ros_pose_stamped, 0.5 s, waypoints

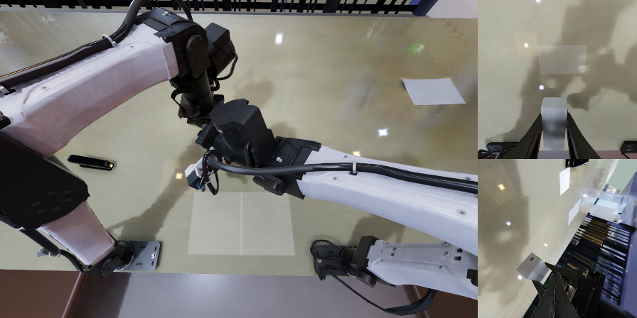R 283 89 176, 54 69 -49, 7 54 84, 0. L 335 87 144, 10 0 -99, -3 -100 0, 29. Camera 53 -5 549, 41 1 -91, 2 -100 0
right_pose: {position: {x: 0.2829, y: 0.0891, z: 0.1759}, orientation: {x: 0.162, y: 0.848, z: 0.450, w: 0.230}}
right_gripper: {position: 0.0000}
left_pose: {position: {x: 0.3355, y: 0.0871, z: 0.1439}, orientation: {x: 0.999, y: -0.014, z: 0.051, w: 0.001}}
left_gripper: {position: 0.0293}

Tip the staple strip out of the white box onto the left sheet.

right_pose: {position: {x: 0.2757, y: 0.0817, z: 0.1429}, orientation: {x: 0.164, y: 0.858, z: 0.431, w: 0.226}}
left_pose: {position: {x: 0.3352, y: 0.0872, z: 0.1436}, orientation: {x: 0.999, y: -0.012, z: 0.049, w: 0.002}}
left_gripper: {position: 0.0188}
